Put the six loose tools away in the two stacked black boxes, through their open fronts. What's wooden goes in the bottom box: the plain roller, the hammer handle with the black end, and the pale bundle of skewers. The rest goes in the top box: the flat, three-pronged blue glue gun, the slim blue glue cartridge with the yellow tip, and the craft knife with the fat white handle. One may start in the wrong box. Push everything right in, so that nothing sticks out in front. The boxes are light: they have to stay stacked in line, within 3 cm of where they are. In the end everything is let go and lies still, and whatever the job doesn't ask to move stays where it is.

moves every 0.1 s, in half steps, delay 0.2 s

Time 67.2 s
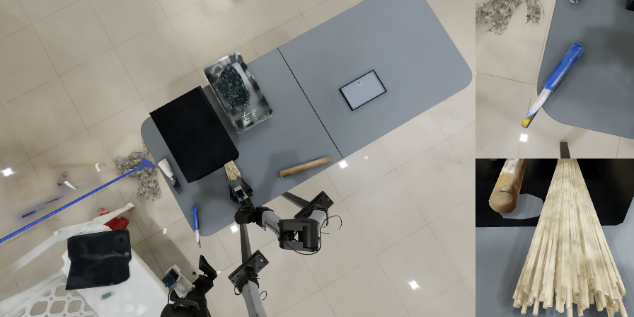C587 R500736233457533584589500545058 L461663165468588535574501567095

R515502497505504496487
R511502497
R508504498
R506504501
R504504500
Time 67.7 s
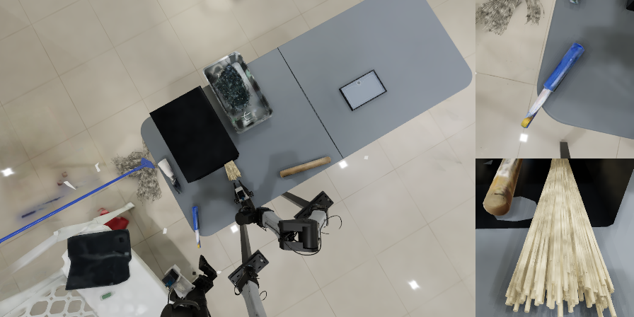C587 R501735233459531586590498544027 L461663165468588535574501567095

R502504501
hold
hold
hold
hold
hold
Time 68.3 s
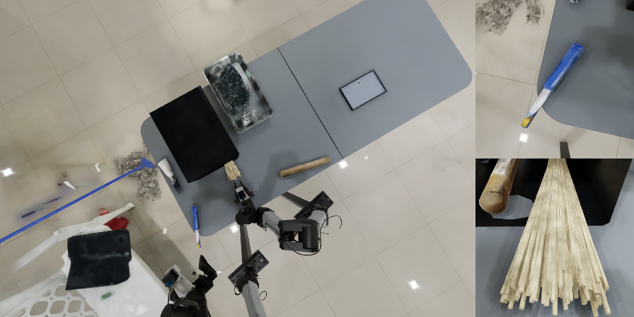C587 R502736233460531586590497543027 L461663165468588535574501567095

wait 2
R488498509499496502500
R476494521497494501500
R465492535497492501500
R459488550498494503500
R454486554500494504500
R451486552499492506500
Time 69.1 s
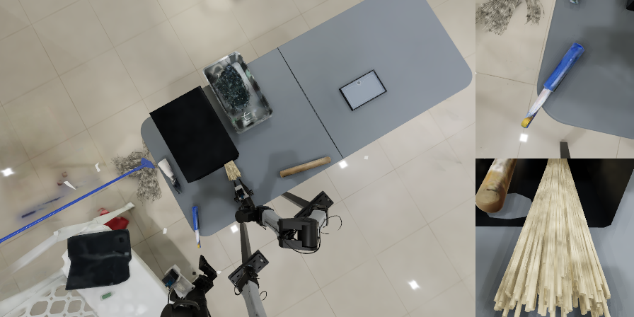C587 R501736236460533586590495544027 L461663165468588535574501567095

R449486551499492506500
R450486554499492506500
R449488556499492506500
R451488557499492506500
R452490555500492504500
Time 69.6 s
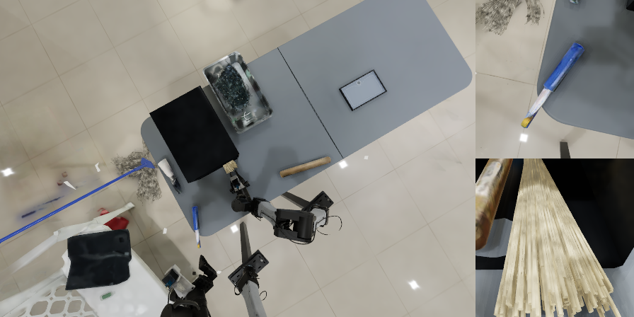C587 R495737248461534586590495543027 L461663165468588535574501567095

R453492556500494504500
R459492550501494505500
R466494547501496505500
R476494530
R482496519
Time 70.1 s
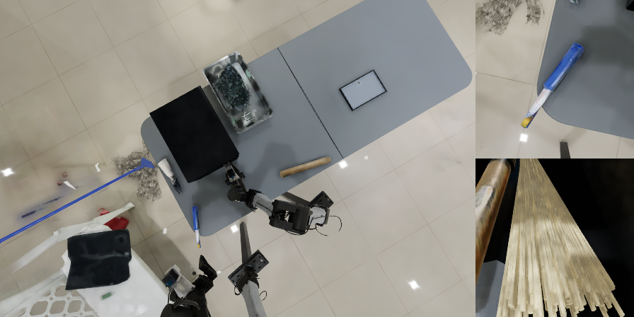C587 R490737258460533586590497543027 L461663165468588535574501567095

R488496509
R487496506
R490496506
R491496504
R495496501
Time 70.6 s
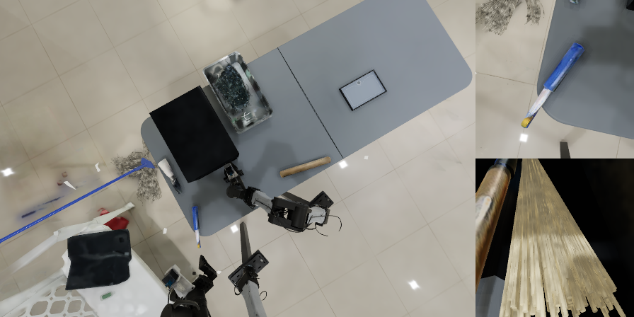C587 R488736261459532585590497544027 L461663165468588535574501567095

R496498500
hold
hold
hold
hold
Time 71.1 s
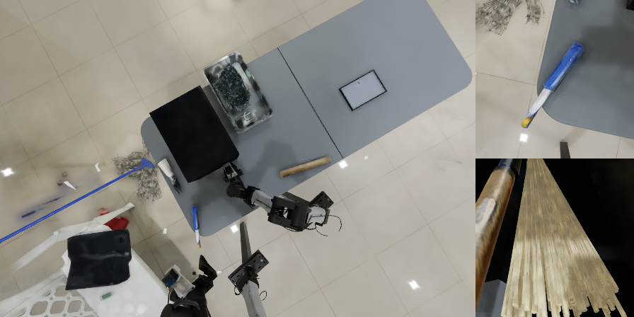C587 R487736261458532585589498545027 L461663165468588535574501567095

R515494486500504500500 L497514505504522505462
R531490471501508498500 L495526509511544509462
R541488445499504495500 L491558488512556512480
R551484424496500491500 L488572470513562514500
R574476425487494483540 L486582460516564521500
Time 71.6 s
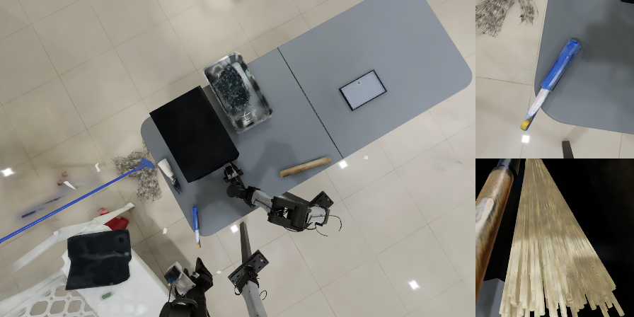C587 R489736260459532585590498544027 L461667165472588538580500560057

R594468441483494478540 L484584463522566526500
R624444475475496479540 L482590464529564531500
R637430492471496478529 L479592465535560535500
R650428504466494478521 L476596465540554535500
R655434507465494477506 L476598465543550534500
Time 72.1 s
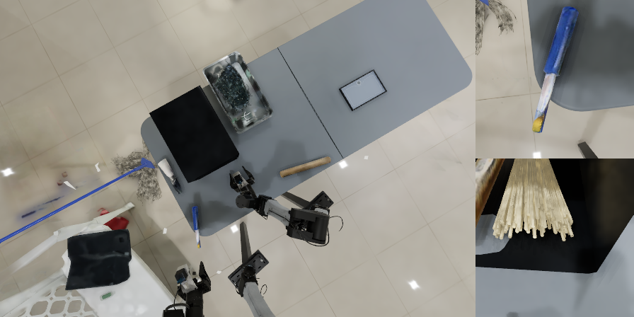C587 R504731249458544579586492550081 L458689151481584550593499536057

R657446497462488473500 L477604468545544526500
R656458487460482470500 L482606467544536519500
R653458480461478472500 L487586474540526511500
R649460475460476474500 L492564482534518508500
R641454473460474477500 L495526497525512508500
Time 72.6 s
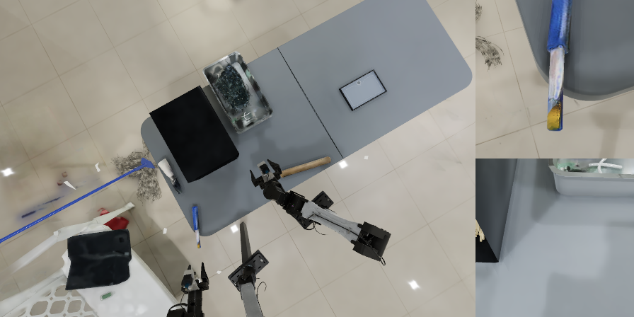C587 R531709255459559570586498551094 L454715140489571570598498518057

R629440473464472482500 L500502507518508508500
R624428477469472486500 L503488511515504506500
R622426476470472487500 L503486511514502504500
R620426489477478489500 L506486510513500501500
R611426500483484490500 L506488510513500498500
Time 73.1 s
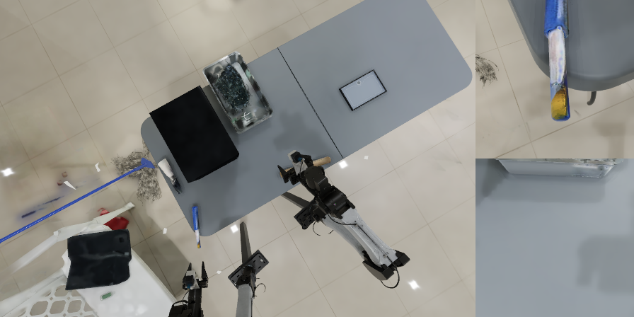C587 R560693261462572558584501554094 L452722137491565576599501511057

R585446501489488491500 L507490508509498496500
R561462499492490493500 L509494505507498495500
R528486484493488496500 L508496502506498494500
R506494478494488499500 L506500501503500495500
R495498474496490500500 L506502501
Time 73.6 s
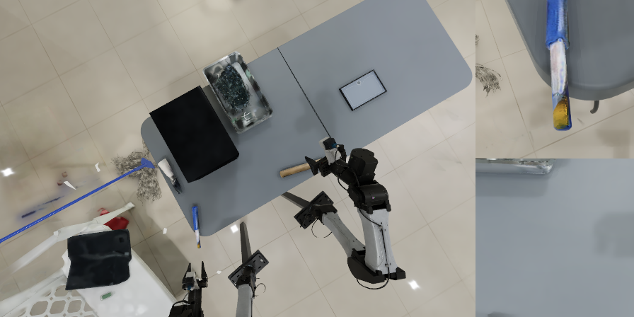C587 R582679268467576555585500552094 L452721138490561579599502511057

R492496477497492501500
R495492481
R494492483
R496490486
R497492489
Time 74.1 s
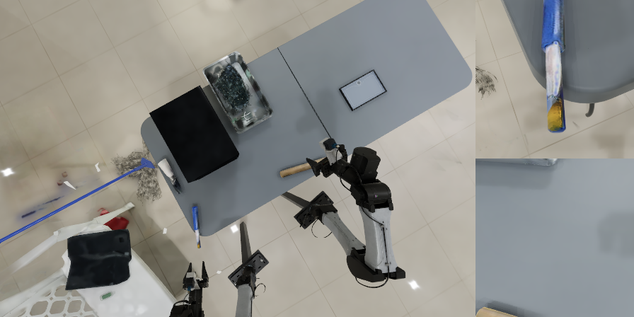C587 R582679267465578552583500556094 L453721139491560580599500511057

R500492493
R499496497
hold
hold
hold
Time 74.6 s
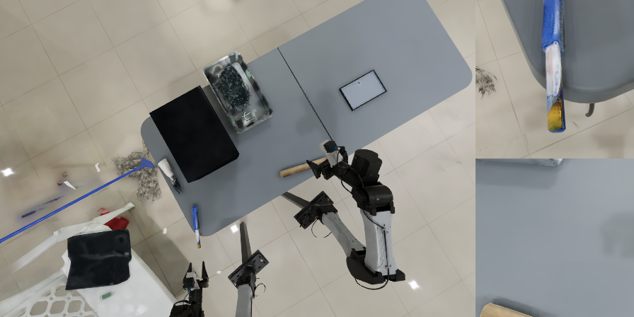C587 R582678265464578552582501557094 L453721139491560580599500511057

L471512513500496512500
L445524526503490523500
L448542553508490523500
L458550573512490516500
L473552574514492508500
L480550570515494502500
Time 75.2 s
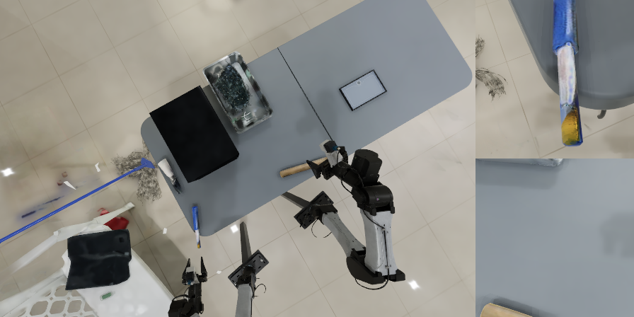C587 R582678265464578552582501557094 L450726144488559580599506511057

L483540553513494501500
L486532540512494500500
L488522528509494501500
L494518522508496498500
L495508516507498500500
